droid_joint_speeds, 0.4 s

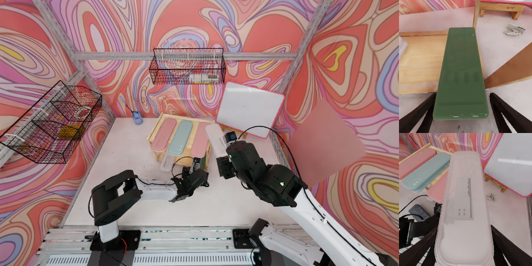R joints 42 58 72 -60 18 17, 233 -165 293, 71 21 -67, 30 -95 1, 69. L joints -61 113 57 10 -35 -30, 307 -49 35, 78 -22 -59, -28 -96 0, 88. Camera -50 -59 795, 63 0 -77, -1 -100 0

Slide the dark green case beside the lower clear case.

[0.00, 0.00, 0.00, 0.00, 0.00, 0.00, 0.69, -0.01, 0.01, 0.02, -0.03, -0.03, -0.01, 0.66]
